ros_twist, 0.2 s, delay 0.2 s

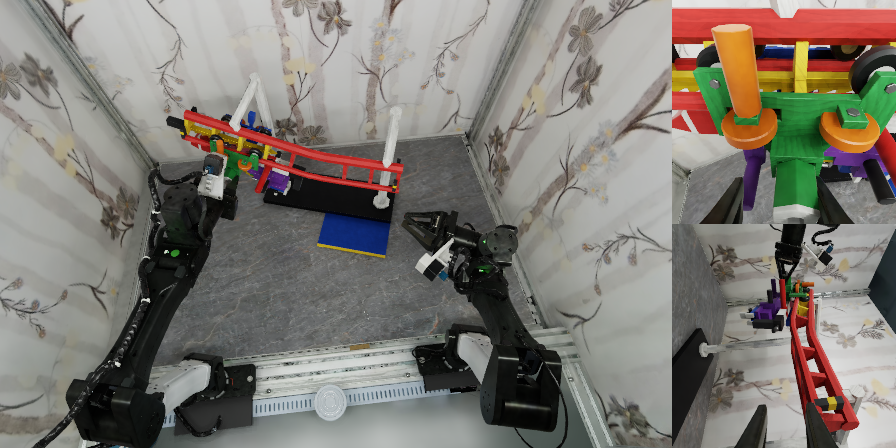R 249 -192 294, 44 89 8, 2 -10 99, 25. L 386 210 333, 94 -23 -25, -29 -92 -26, 46. Camera -129 -4 961, 50 -3 -86, -10 -99 -2

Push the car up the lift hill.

right_twist: {linear: {x: 0.000, y: 0.000, z: 0.000}, angular: {x: 0.00, y: 0.00, z: 0.00}}
right_gripper: {position: 0.025}
left_twist: {linear: {x: 0.009, y: 0.024, z: 0.009}, angular: {x: 0.00, y: 0.00, z: 0.00}}
left_gripper: {position: 0.046}
